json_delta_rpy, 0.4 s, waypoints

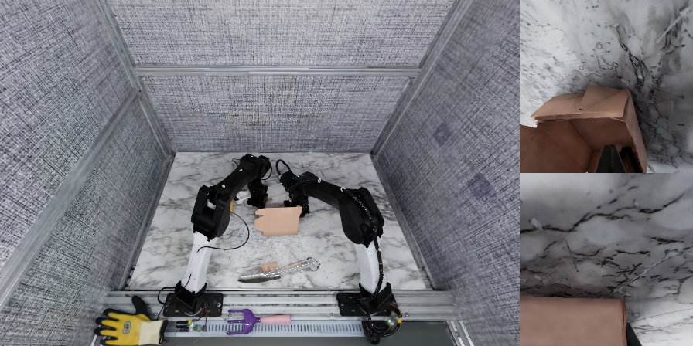R 331 -77 15, -7 5 -100, 5 -100 -5, 22. L 342 61 75, -23 -21 -95, 95 -25 -17, 0. Camera -124 72 881, 64 0 -77, 0 -100 0

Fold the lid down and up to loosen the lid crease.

{"right": {"position": {"x": 1.0, "y": -0.7, "z": -2.9}, "rotation": {"roll": -0.7, "pitch": -0.6, "yaw": -0.4}}, "left": {"position": {"x": 0.1, "y": 34.0, "z": -18.1}, "rotation": {"roll": -3.6, "pitch": -0.4, "yaw": 0.2}}}
